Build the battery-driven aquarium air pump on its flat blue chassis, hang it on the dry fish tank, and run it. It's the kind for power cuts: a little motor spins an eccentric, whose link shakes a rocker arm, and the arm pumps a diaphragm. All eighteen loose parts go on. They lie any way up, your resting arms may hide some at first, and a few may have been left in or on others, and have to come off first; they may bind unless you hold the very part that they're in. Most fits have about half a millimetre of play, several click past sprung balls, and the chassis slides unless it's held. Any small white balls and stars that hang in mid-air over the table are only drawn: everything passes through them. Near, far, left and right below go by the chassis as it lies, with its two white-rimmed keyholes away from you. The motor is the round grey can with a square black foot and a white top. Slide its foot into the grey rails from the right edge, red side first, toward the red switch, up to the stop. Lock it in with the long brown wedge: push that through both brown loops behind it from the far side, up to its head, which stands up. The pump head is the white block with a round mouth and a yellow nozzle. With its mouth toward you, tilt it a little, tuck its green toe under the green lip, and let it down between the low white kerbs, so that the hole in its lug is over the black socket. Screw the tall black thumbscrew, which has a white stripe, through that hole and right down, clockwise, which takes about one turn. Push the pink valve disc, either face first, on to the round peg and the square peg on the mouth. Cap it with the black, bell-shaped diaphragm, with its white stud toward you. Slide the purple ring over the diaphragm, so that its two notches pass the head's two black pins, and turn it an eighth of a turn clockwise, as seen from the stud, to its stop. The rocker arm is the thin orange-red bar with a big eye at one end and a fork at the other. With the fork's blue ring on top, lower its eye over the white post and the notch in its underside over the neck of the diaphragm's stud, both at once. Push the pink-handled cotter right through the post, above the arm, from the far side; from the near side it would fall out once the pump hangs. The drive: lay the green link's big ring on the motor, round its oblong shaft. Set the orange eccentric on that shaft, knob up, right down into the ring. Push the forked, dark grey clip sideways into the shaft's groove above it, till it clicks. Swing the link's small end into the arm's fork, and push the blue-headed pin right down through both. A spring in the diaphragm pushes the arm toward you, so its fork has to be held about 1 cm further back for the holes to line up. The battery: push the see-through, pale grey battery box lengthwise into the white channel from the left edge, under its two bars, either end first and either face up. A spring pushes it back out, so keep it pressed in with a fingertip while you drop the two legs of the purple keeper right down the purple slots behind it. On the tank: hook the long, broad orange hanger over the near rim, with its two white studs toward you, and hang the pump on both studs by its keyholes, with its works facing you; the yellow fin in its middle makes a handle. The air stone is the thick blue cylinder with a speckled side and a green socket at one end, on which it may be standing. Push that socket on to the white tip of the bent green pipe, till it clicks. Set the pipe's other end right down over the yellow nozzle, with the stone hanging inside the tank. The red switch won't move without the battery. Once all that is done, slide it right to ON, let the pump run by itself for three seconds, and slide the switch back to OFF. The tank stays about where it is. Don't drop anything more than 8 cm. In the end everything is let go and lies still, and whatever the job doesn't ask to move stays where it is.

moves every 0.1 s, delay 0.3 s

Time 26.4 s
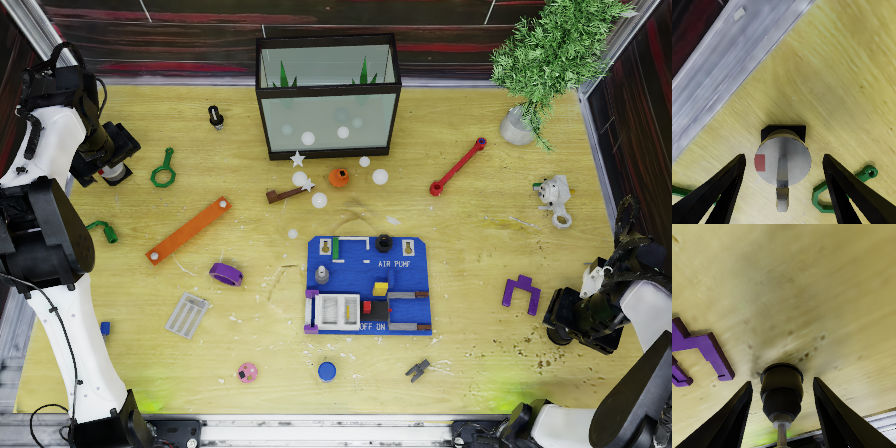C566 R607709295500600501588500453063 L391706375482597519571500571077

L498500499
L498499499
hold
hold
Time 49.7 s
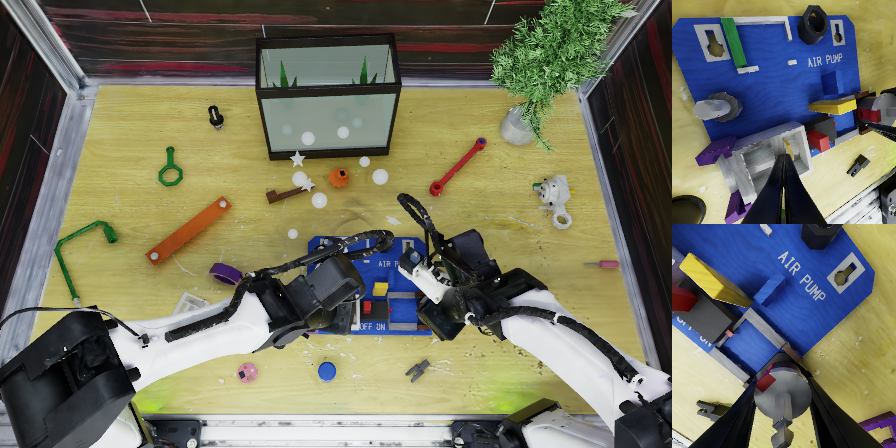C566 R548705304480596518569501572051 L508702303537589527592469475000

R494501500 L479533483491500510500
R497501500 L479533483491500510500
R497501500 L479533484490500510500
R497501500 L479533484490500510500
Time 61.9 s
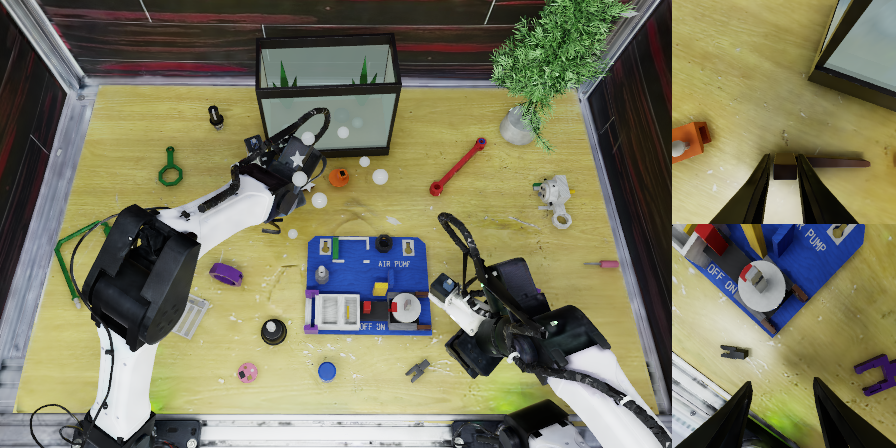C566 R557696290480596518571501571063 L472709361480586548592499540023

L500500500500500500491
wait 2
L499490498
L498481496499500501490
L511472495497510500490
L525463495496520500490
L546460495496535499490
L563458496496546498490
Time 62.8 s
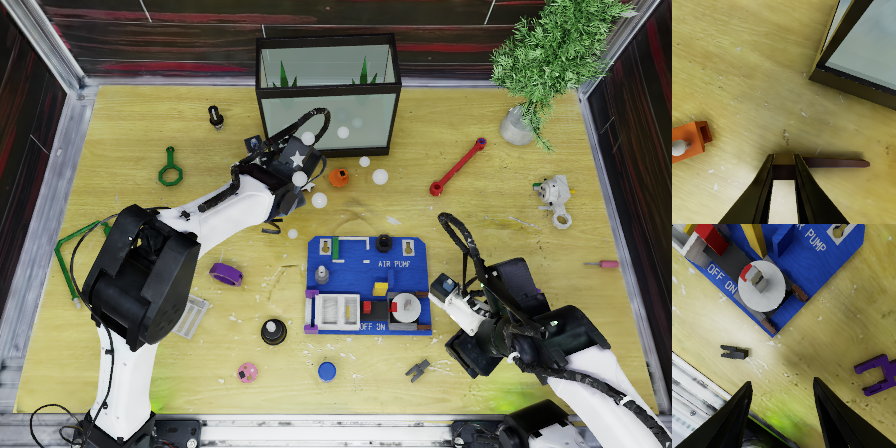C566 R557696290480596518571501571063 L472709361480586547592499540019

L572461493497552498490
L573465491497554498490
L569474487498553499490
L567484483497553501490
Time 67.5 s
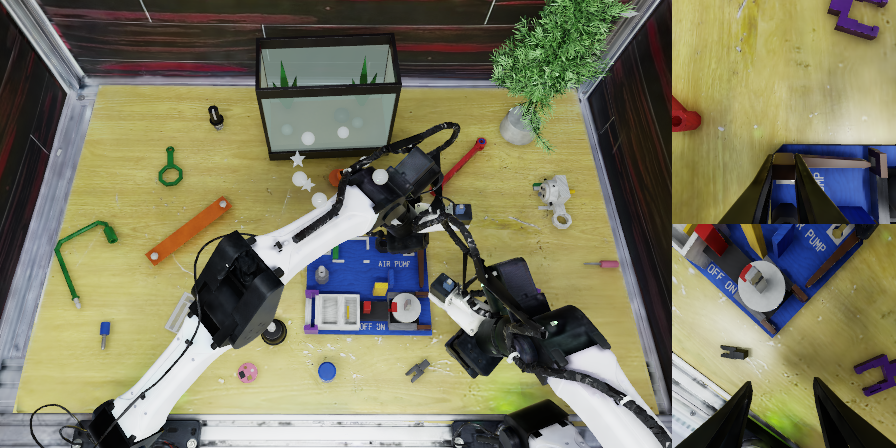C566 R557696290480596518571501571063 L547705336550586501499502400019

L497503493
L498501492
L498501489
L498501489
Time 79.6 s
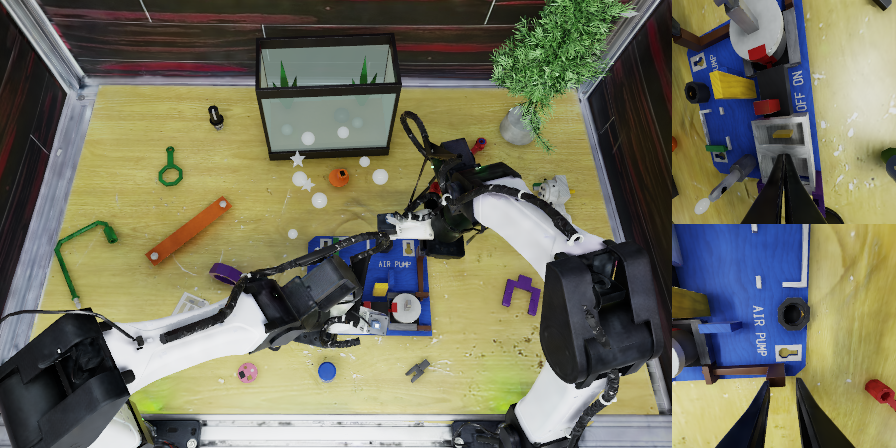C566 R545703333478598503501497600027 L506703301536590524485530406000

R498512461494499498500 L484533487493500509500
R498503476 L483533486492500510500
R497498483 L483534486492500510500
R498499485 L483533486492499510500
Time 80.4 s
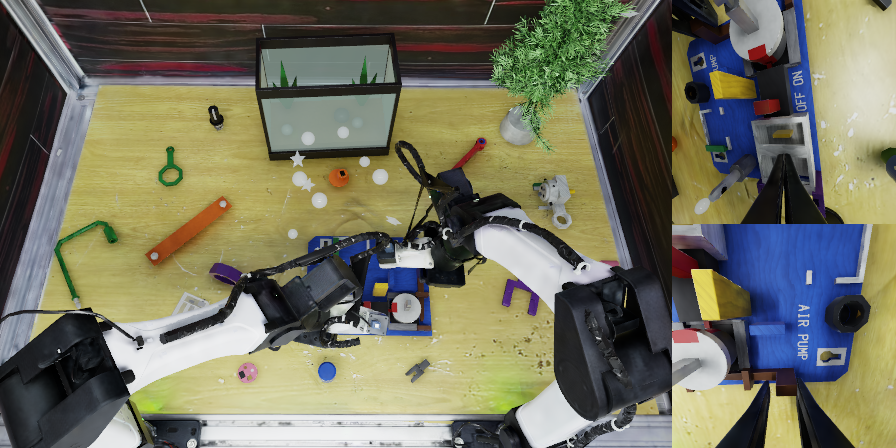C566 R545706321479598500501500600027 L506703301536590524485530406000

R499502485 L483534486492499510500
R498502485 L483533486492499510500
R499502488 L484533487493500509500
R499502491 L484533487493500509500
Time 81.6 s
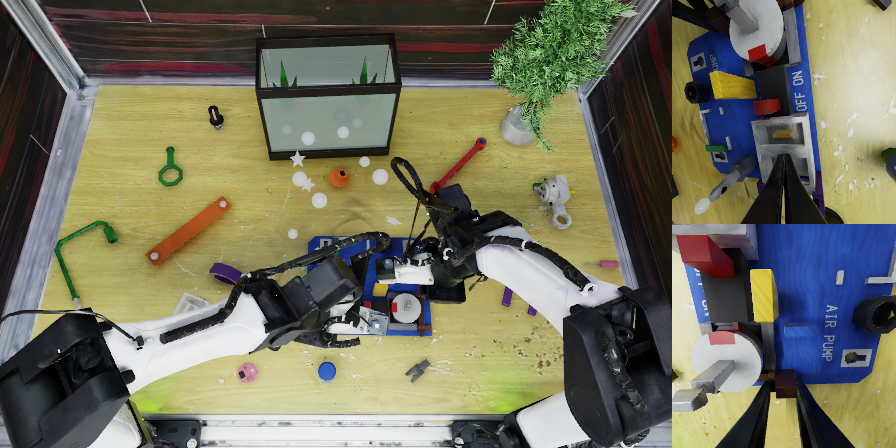C566 R544706314480598500500500600027 L506703301536590524485530406000

R501493499 L487523491495499507500
R501486498498500499500 L493513497497499504500
R504478504500504501500 L496507499499499501500
R507472510502508502500 L499500501500500500500
R517474526506520505509 L496493499498500502500
R527478540508531507509 L492486497497499503500
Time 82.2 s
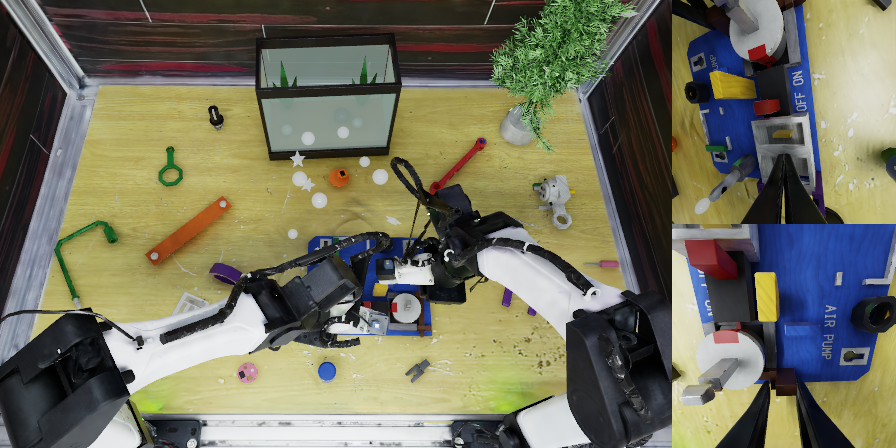C566 R544705314480598501501500600027 L506703301536590524485530406000

R539483550509539509511 L487481501495490501500
R545485554510542510507 L487473508494481497500
R550485554511542511509 L480470514493468495500
R553485553512541511506 L473472517491459494500
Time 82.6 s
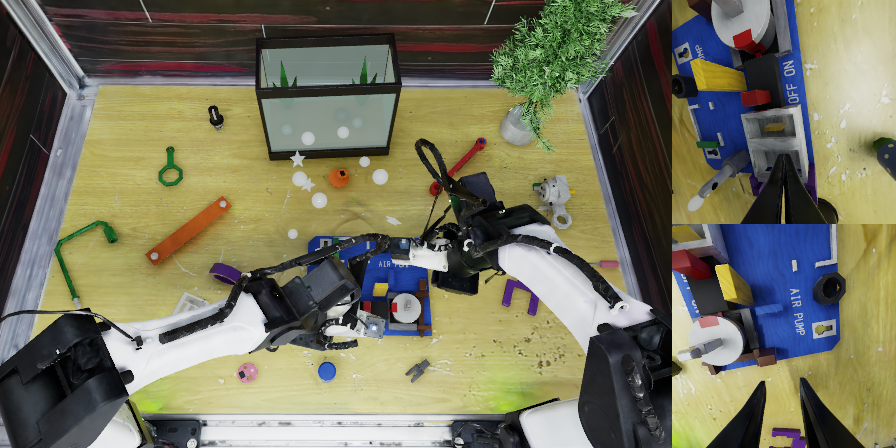C566 R551699319478597509521495598037 L503703299531593520483526405000

R556486549511540511509 L468473515491454494500
R558488546511539511506 L467474514491452494500
R562492541510538511505 L467474512492451494500
R565495536510538510500 L467474511493451494500
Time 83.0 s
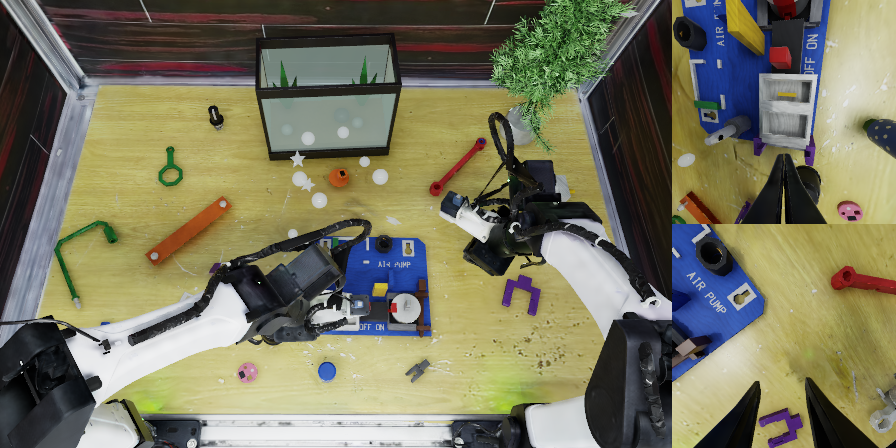C566 R569697332480594527563491577048 L493698301524595520510518402000

R567497530510536510500 L466474509494451494500
R568497527510535509500 L466473507495451495500
R562499523509530508500 L466474505496451495500
R556500519508526507500 L465475503497450496500
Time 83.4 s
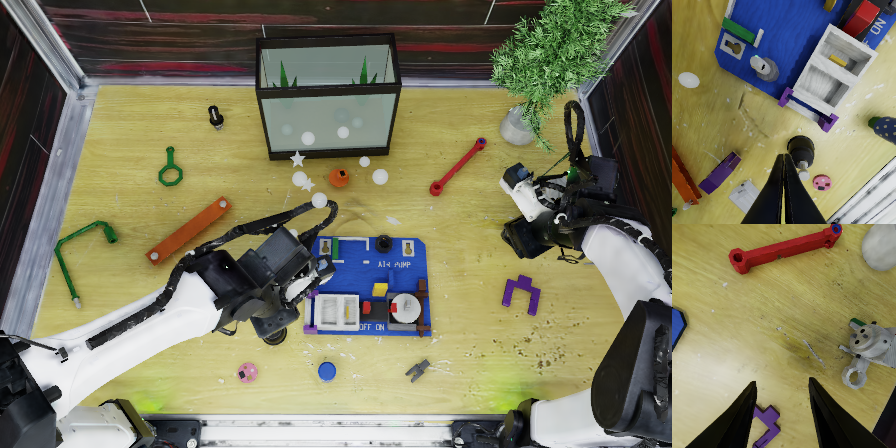C566 R590696340487590541589493544054 L480694303515597518553508415000

R542503516506518506500 L465476501498451496500
R532506513504513504500 L466476500499452496500
R520503513504507503500 L471477501500457497500
R512500513504503502500 L475479501501462497500
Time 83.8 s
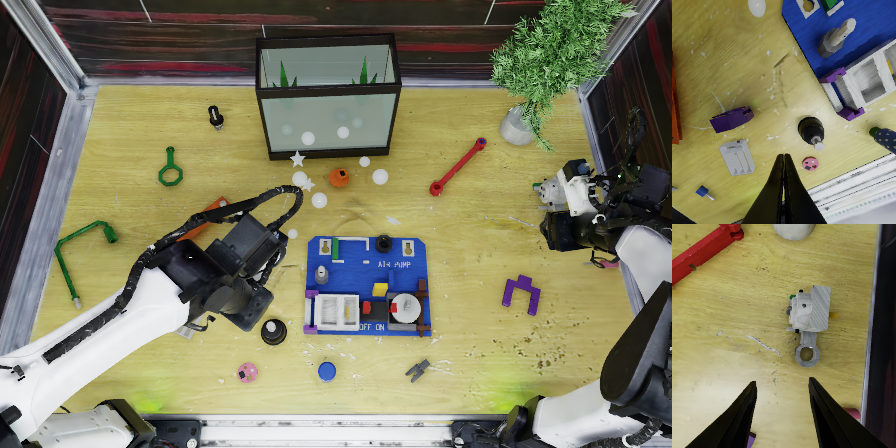C566 R609697342496588547599498513054 L468689302507598517585503448000

R508497513504501501500 L482482504502471497500
R508497513504501500500 L487484505504478497500
R508497512504501500500 L494486508505486497500
R508498512504500500500 L499488509505491497500
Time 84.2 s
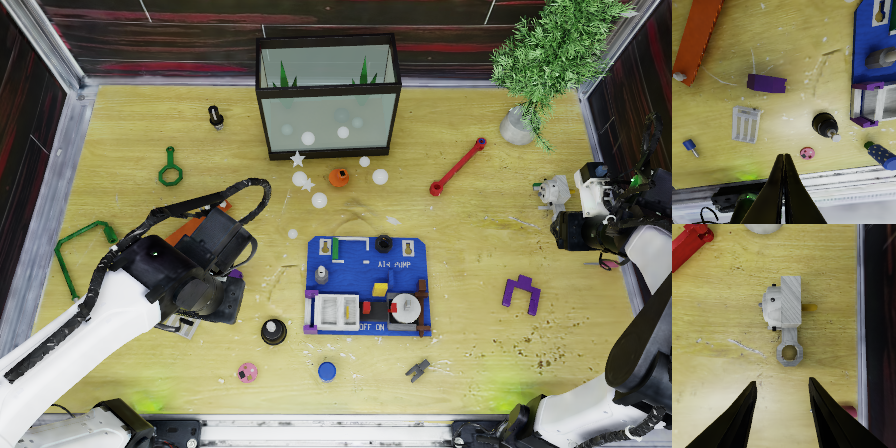C566 R613699342497588548600501505054 L458684300501599514599501484000

R507498510 L502490510505494498500
R504498506 L503490511506495498500
R501499503 L503490512506496498500
L503490512506497498500
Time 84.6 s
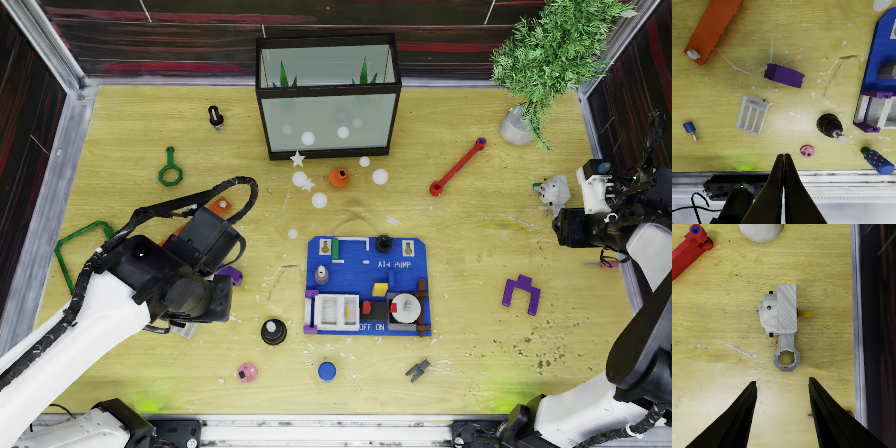C566 R615699344497587550600501504054 L455683299499599513600501497000

L503491510505497498500
L502494507504498498500
L502497505503499499500
L501498504
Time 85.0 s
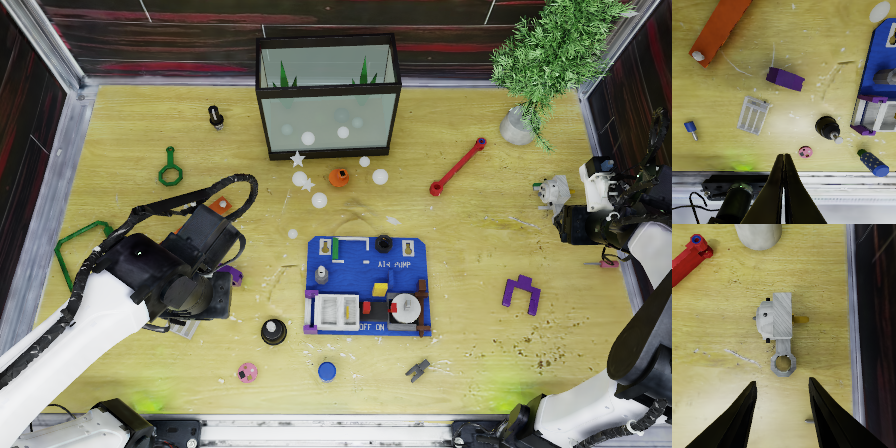C566 R615698345497586551600501504054 L455682300499599515600501499000

L501499503
L501500502
hold
hold
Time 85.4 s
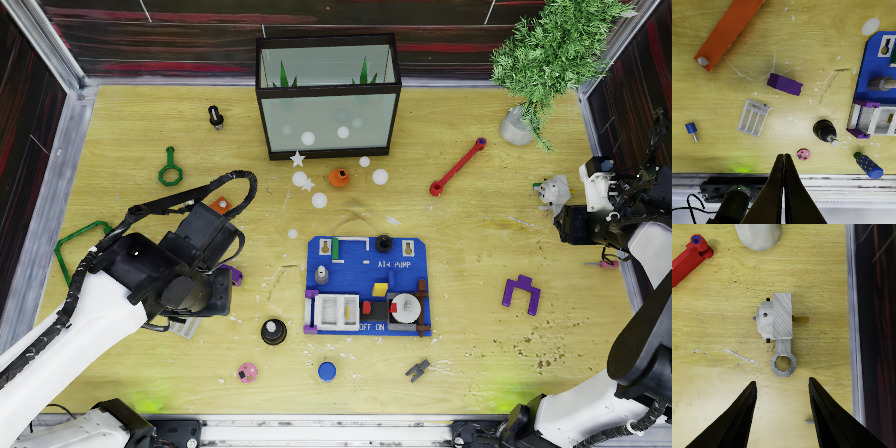C566 R615698345497586551600501504054 L455681301500598518600500501000

hold
hold
R499508503
R499514506
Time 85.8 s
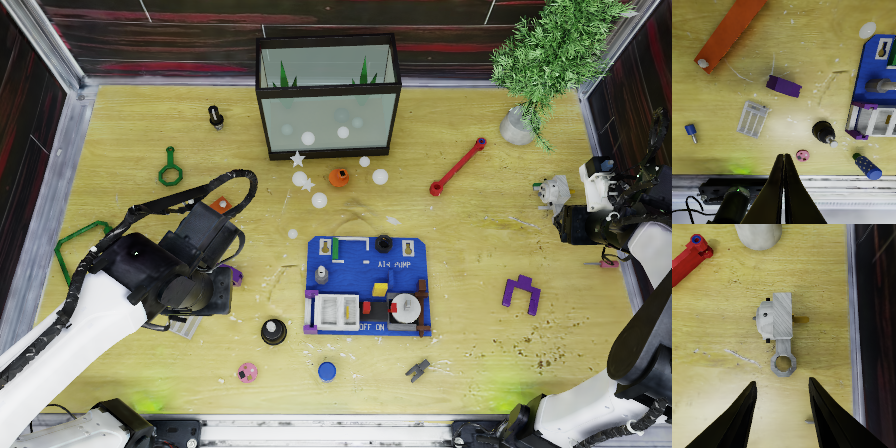C566 R615698345497586551600501504054 L455681302500598518600500501000

R499516507
R500515507
R499511507
R498510507
R497509505
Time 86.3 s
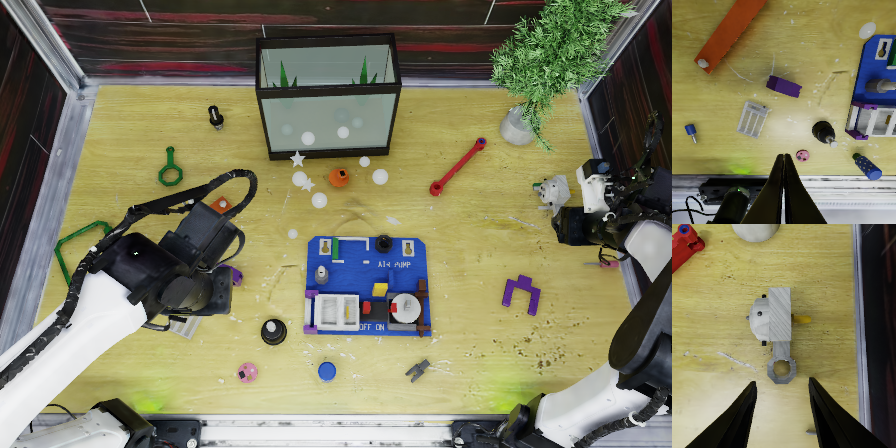C566 R616702346497586550600502504054 L455681302500598518600500501000

R497509505
R498509504
R497510504
R497509504
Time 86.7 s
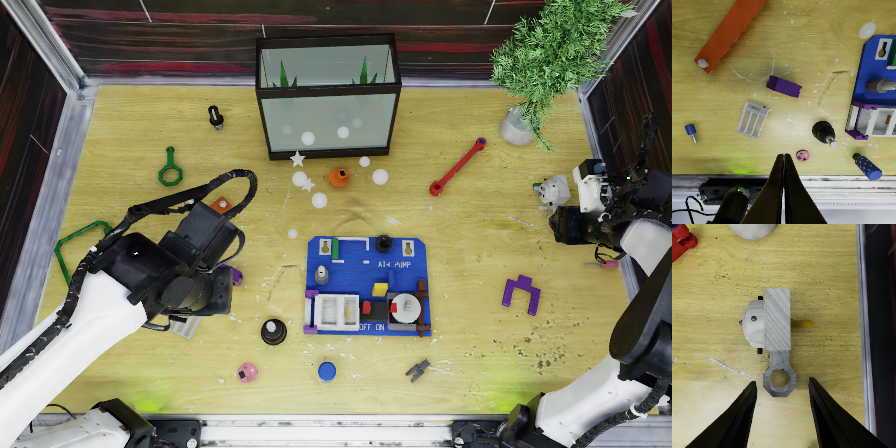C566 R616705348497586551600501505054 L455681302500598518600500501000

R497506503
R498503502
R498501501
R498501501
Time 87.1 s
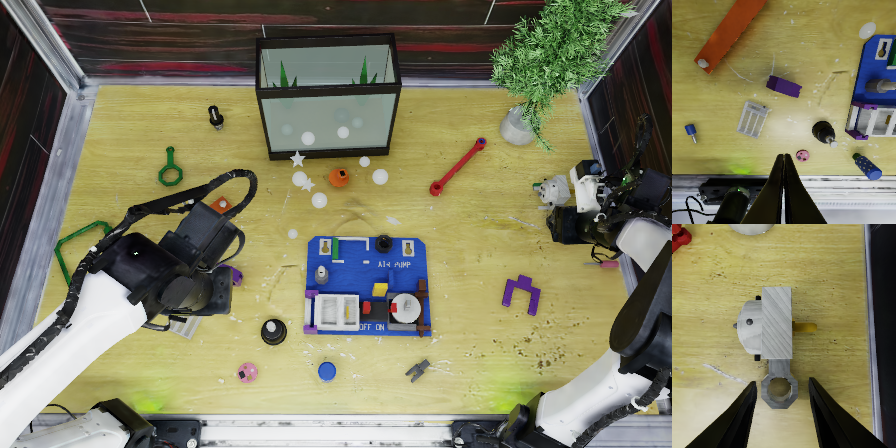C566 R616707349497586551600501505054 L455681302500598518600500501000

R498501501
R498502500
R498502500
hold
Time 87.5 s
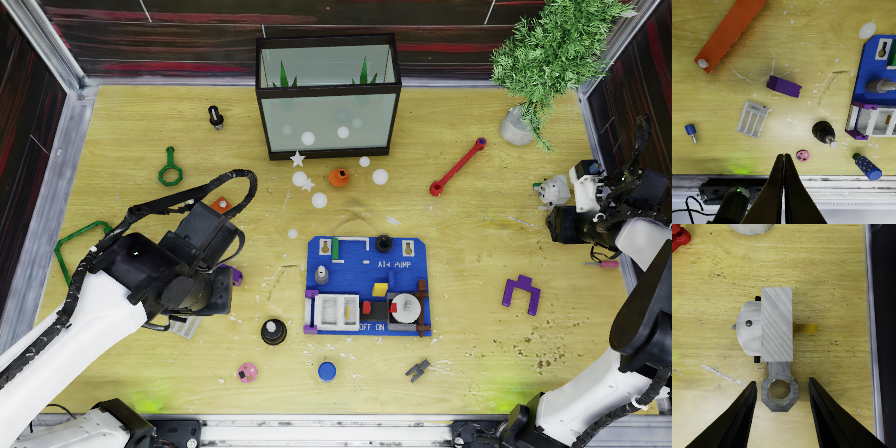C566 R616708350497586551600501505054 L455681302500598518600500501000

R500502498
R500502498
R499502498
R499502498
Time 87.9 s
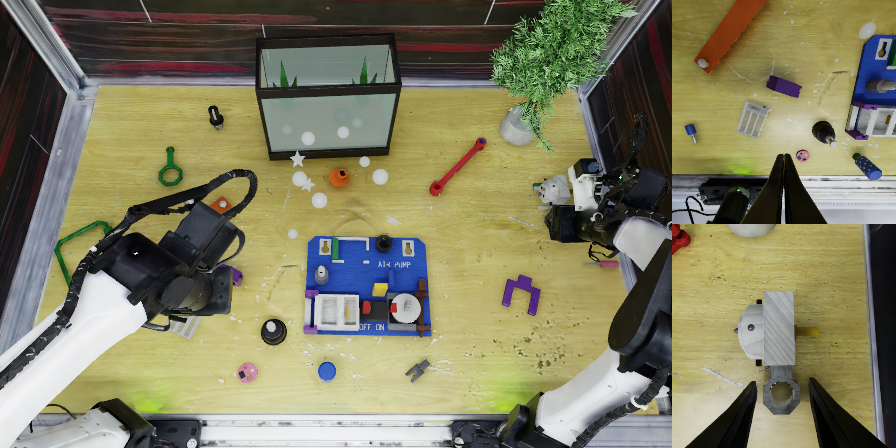C566 R616708350498586552600501504054 L455681302500598518600500501000

R499502498
R499502498
R499502498
R499502498
R499502498
R499501498
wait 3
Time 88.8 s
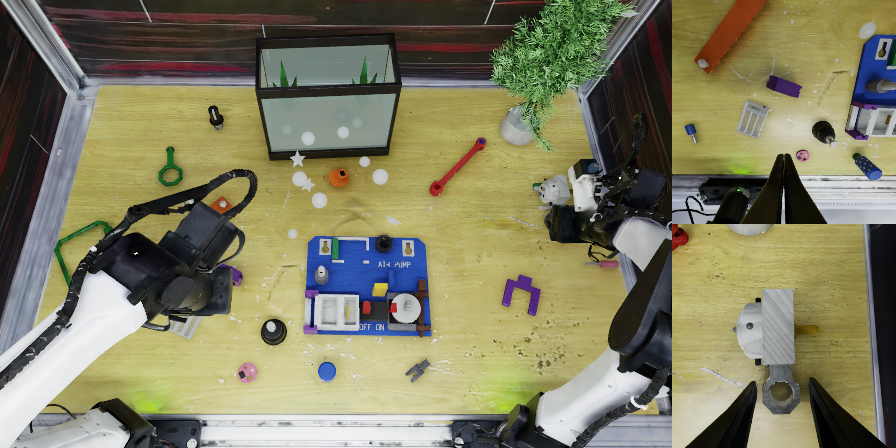C566 R616708350498586551600501504054 L455681302500598518600500501000

hold
R500500500499500501466
R500500500499500501466
R500500500499500501482
R500499500500500500488
R500500500499500500488
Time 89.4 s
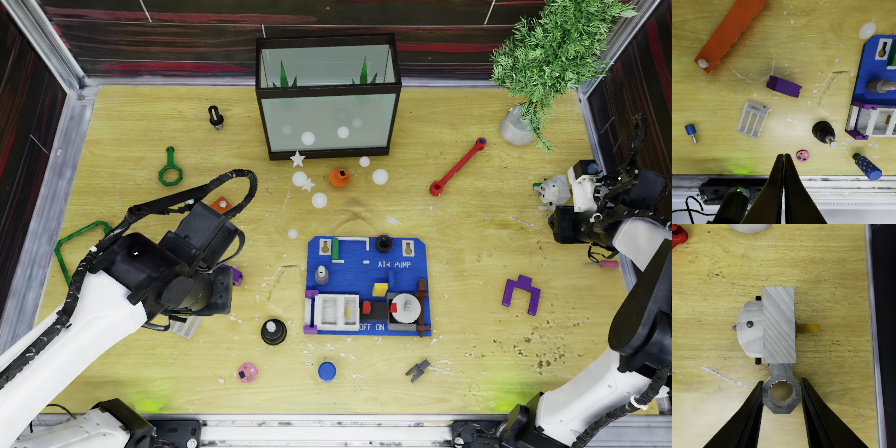C566 R615708350498586551600501504036 L455681302500598518600500501000

R500500500499500500488
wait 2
R498493499500498500490
R496486498500496500490
R494483495501491499490
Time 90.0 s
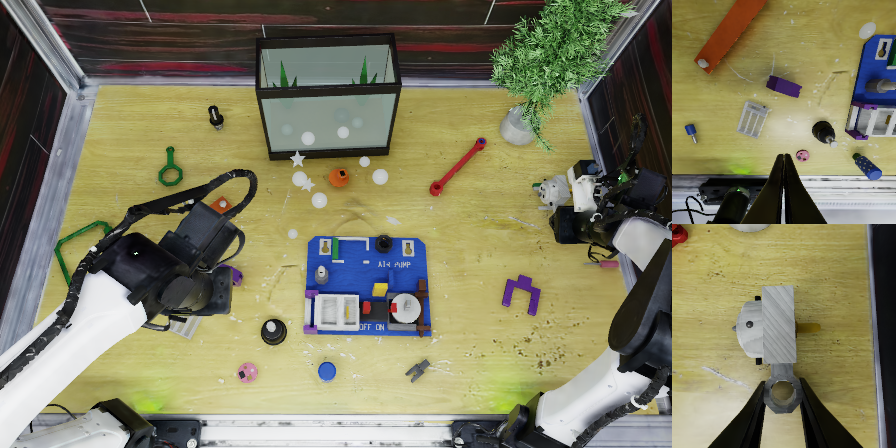C566 R615708349497586551600501504034 L455681302500598518600500501000

R493480492503487498490
R490477487504484497490
R487475485506482496490
R486476476507480496490
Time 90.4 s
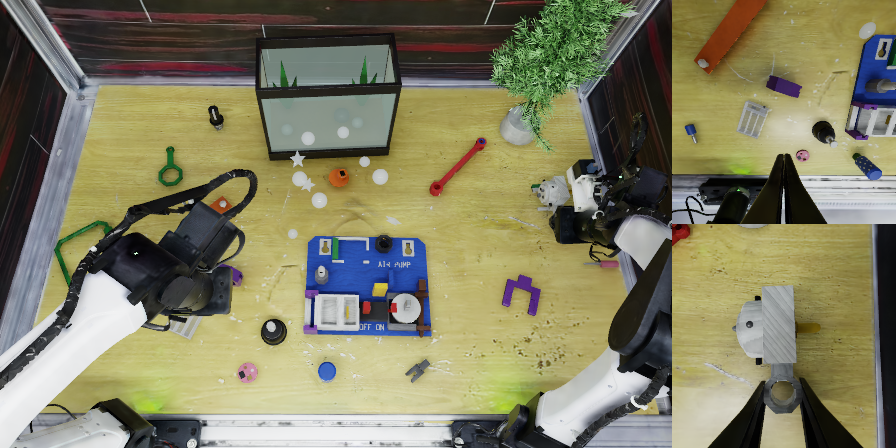C566 R615708349496587549600501505034 L455681302500598518600500501000

R485479468507479497490
R486489463505482498490
R487497463504484500490
R490504475503489501490
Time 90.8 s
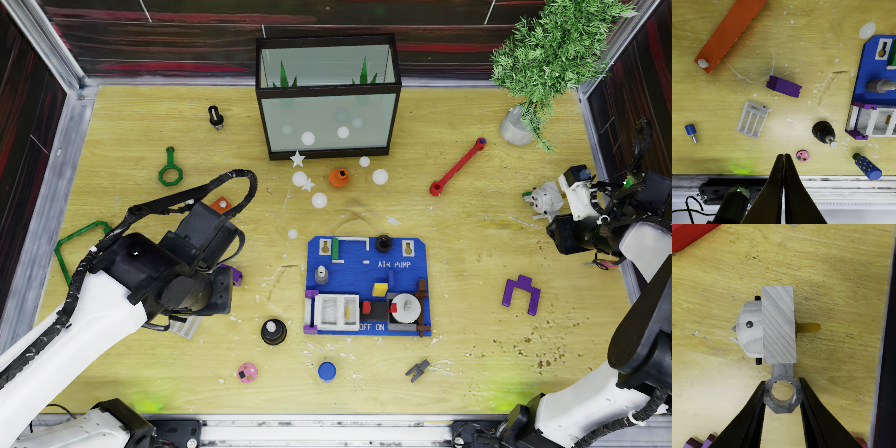C566 R611704342490587547597500522034 L455681302500598518600500501000

R494507487503492501490
R496506497504494501490
R497507501504496501490
R498506502504497501490
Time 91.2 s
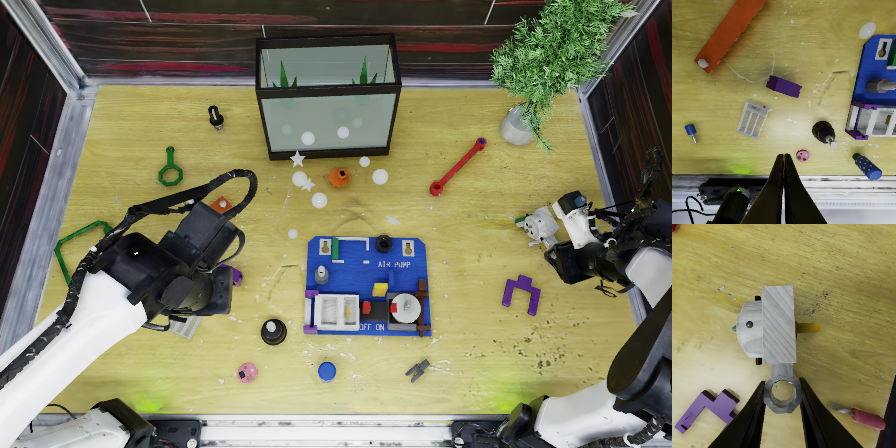C566 R608706331483588544594501533034 L455681302500598518600500501000

R499503502504498501490
R498502500503498500490
R498502499503499500490
R498502499
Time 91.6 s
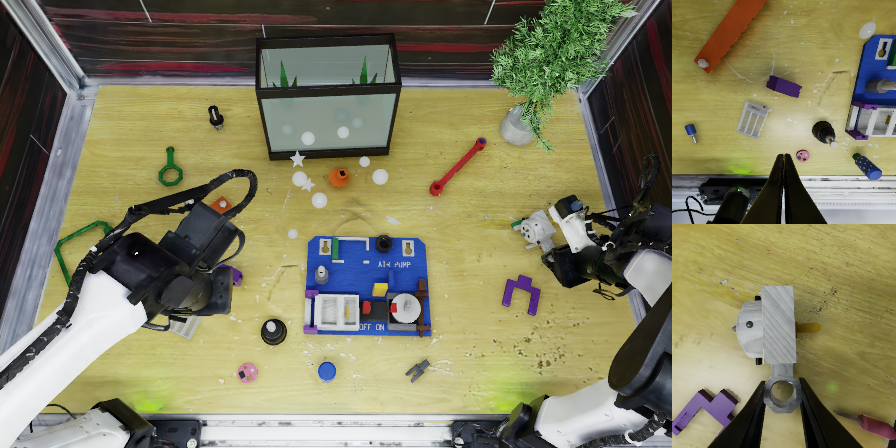C566 R607708331482588544593501536034 L455681302500598518600500501000

R498501499
R499501498
R499500498
R499500498
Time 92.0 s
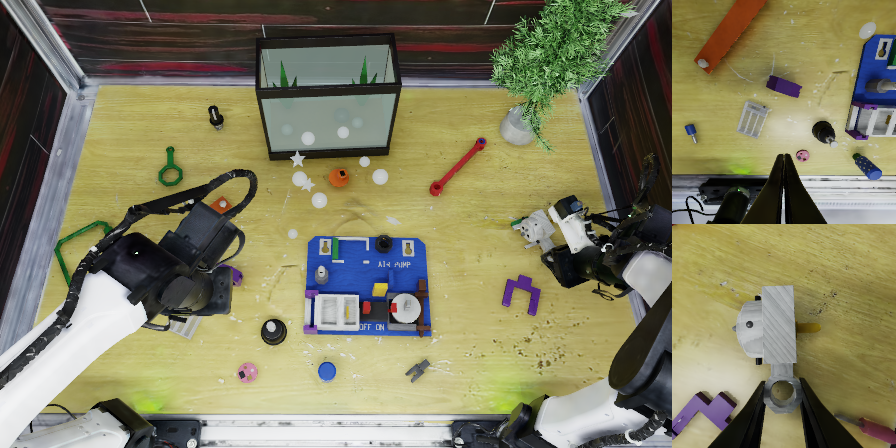C566 R607708331481587546593501536034 L455681302500598518600500501000

R499500498
R500500498
R500500497
R500500497
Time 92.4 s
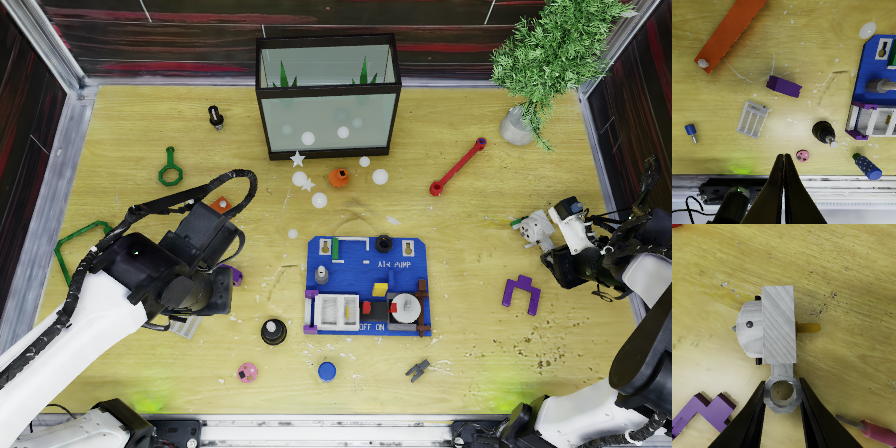C566 R607708331481586547593500537034 L455681302500598518600500501000

R499500498
R499500498
hold
hold
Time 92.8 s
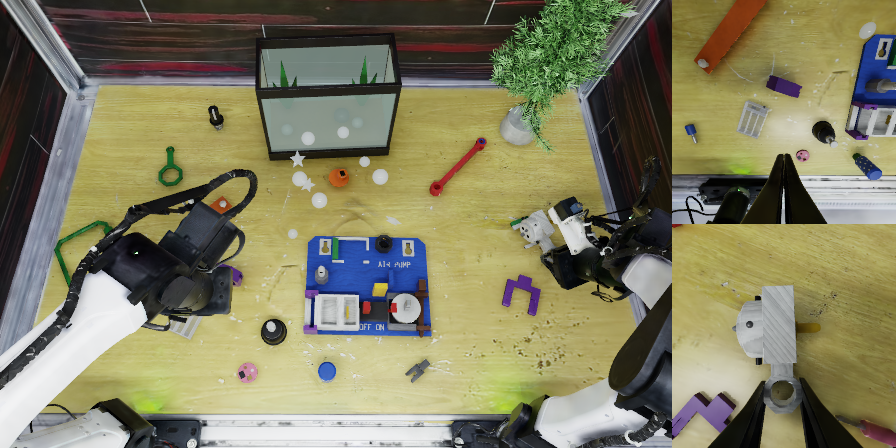C566 R607708331481586548593500537034 L455681302500598518600500501000

hold
hold
hold
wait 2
R501499501500500500522
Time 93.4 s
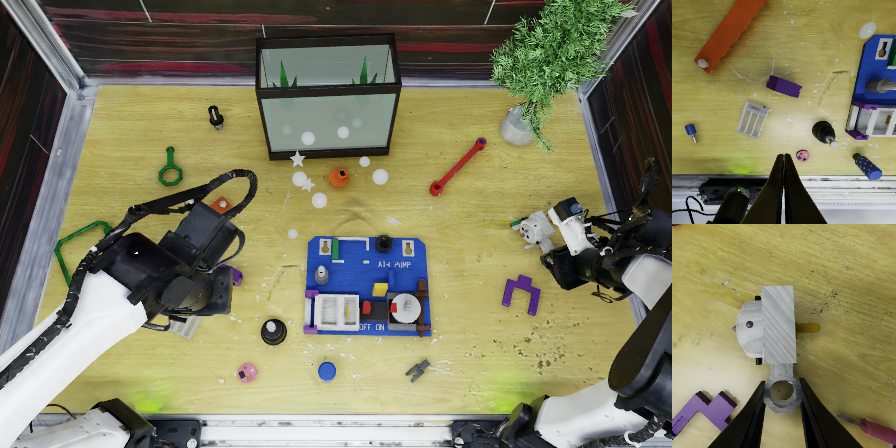C566 R607708331481586547593500537034 L455681302500598518600500501000

R501499501500500500522
R501499501500500500515
R501498504
R501498505
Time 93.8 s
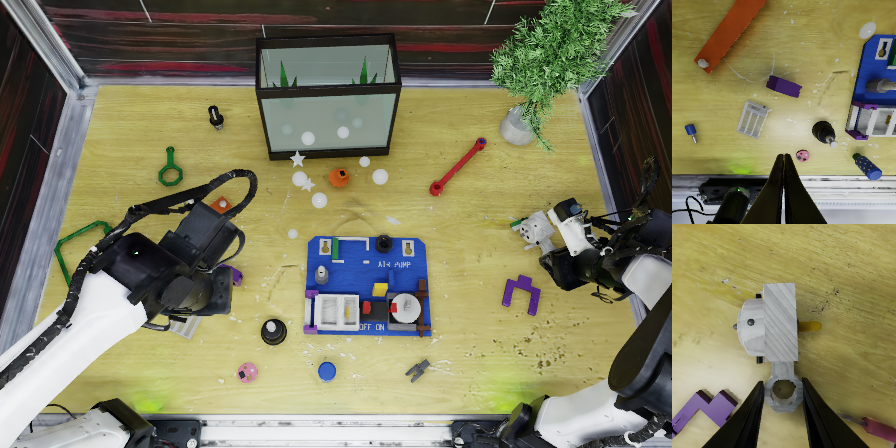C566 R607708330481587546593501537039 L455681302500598518600500501000

R501497505
R502497504
R502497504
R501490497501499501500
R500483490500499502500
R501474486
R503467485501500502500
R501470494495514507500
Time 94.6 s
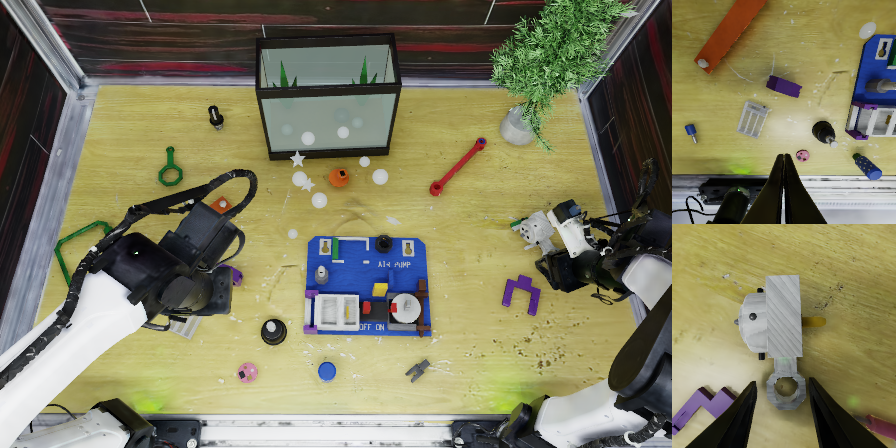C566 R607709329481587545593501537054 L455681302500598518600500501000

R498476502488527512500
R496482508482538516508
R494486509479543517508
R494493507476546517507
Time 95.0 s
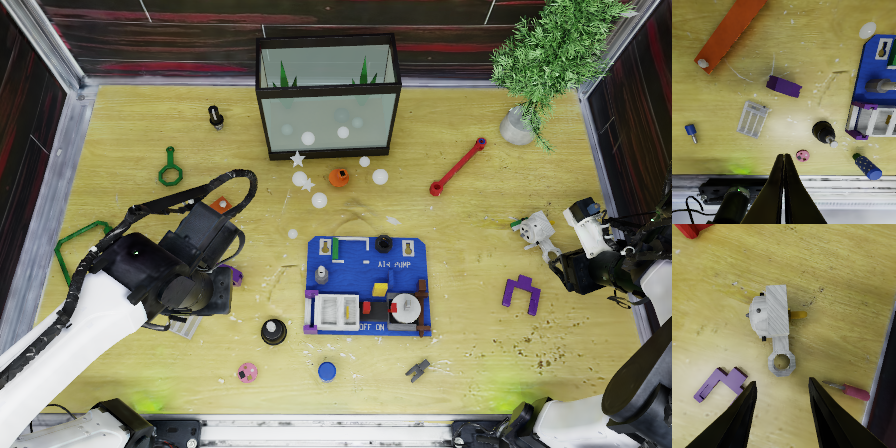C566 R609700326482587546594501534054 L455681302500598518600500501000

R495499504474548516500
R494500503474549514505
R494500503475549512500
R494500503476550509500
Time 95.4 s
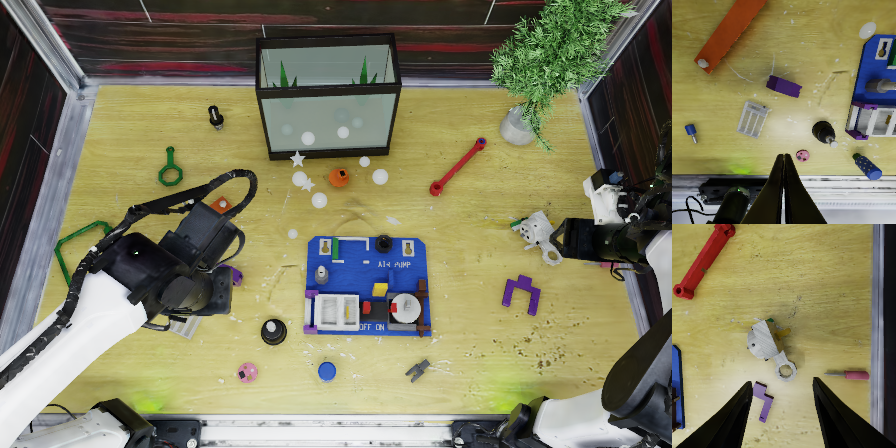C566 R608691333486591539598518495063 L455681302500598518600500501000

R493501503476550506500
R493503503477550503500
R492504503477549501500
R494506502480543499500
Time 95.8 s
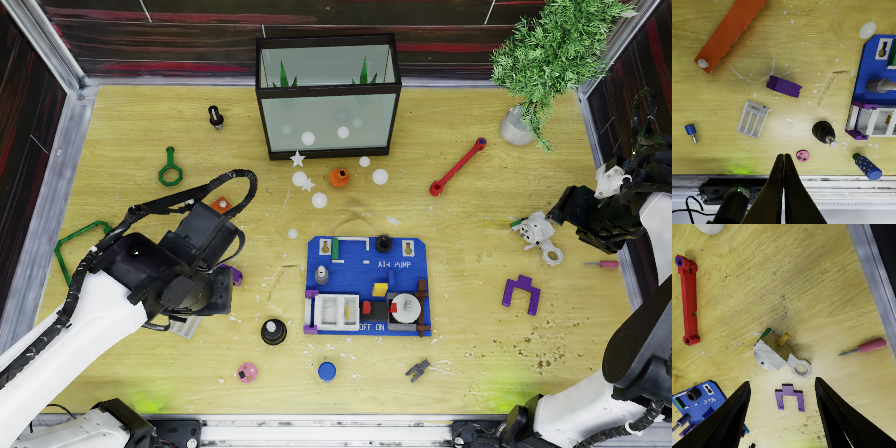C566 R606689338490596526584523450067 L455681302500598518600500501000

R495508501482538498500
R496512499484528497500
R497514498486521497500
R500513495489513497500
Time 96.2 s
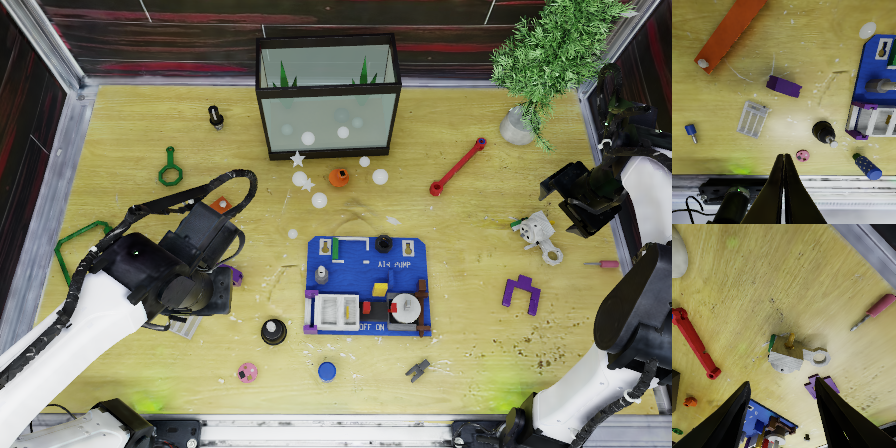C566 R603688344495599514556514418067 L455681302500598518600500501000

R502510493492508498500
R503506493494505498500
R503505495495504497500
R503505495495503497500
